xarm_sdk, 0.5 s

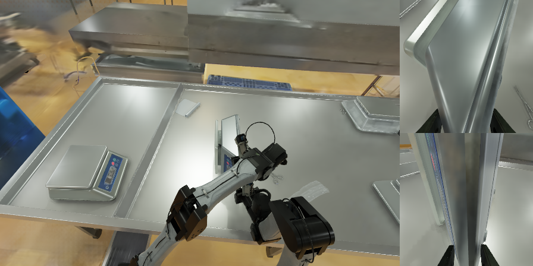R 380 -115 91, 92 34 -19, 35 -93 7, 30. L 407 -94 217, 70 21 -68, 36 -93 8, 53. Camera -41 45 851, 67 4 -74, 9 -100 2
right.set_servo_cartesian([379.7, -114.8, 90.8, 159.7, -78.4, 40.7])
right.set_gripper_position(280)
left.set_servo_cartesian([407.4, -94.3, 216.8, 173.7, -46.5, 25.7])
left.set_gripper_position(487)

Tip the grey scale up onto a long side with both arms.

right.set_servo_cartesian([375.3, -114.6, 92.6, 160.3, -77.9, 39.5])
right.set_gripper_position(602)
left.set_servo_cartesian([400.4, -91.1, 218.1, 175.1, -46.5, 22.6])
left.set_gripper_position(784)
